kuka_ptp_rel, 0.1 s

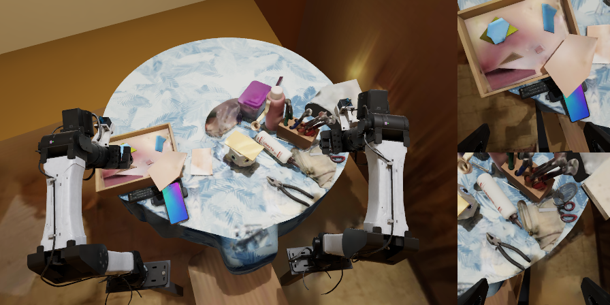R joints -14 76 97 -84 -5 -12, 271 -360 297, 46 -1 -89, -2 -100 0, 95. L joints 6 81 96 -82 5 10, 297 326 272, 39 -4 -92, -9 -100 1, 95. Camera -139 -7 942, 54 -3 -84, -9 -100 -2

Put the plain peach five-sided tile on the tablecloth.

L: PTP_REL {A1 -1.84, A2 1.96, A3 0.35, A4 0.53, A5 -0.53, A6 -0.30}
